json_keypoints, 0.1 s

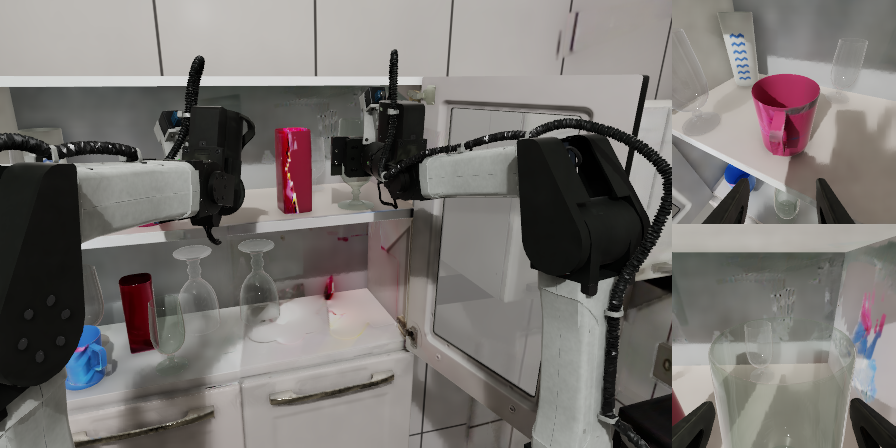R 541 -167 402, 100 4 3, 4 -100 -1, 93. L 447 168 358, 88 43 -20, 44 -90 0, 46. Camera -268 93 528, 92 -25 -31, -26 -97 0
{"right": {"points": [421.0, -171.4, 398.9, 538.8, -110.4, 402.8, 542.9, -223.7, 402.0]}, "left": {"points": [342.0, 116.3, 382.8, 462.1, 138.2, 358.4, 432.8, 197.8, 358.1]}}

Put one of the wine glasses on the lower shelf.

{"right": {"points": [423.8, -171.0, 392.5, 541.6, -109.6, 392.9, 545.9, -223.5, 392.9]}, "left": {"points": [342.1, 116.2, 382.9, 462.0, 138.5, 358.6, 432.9, 197.6, 358.2]}}
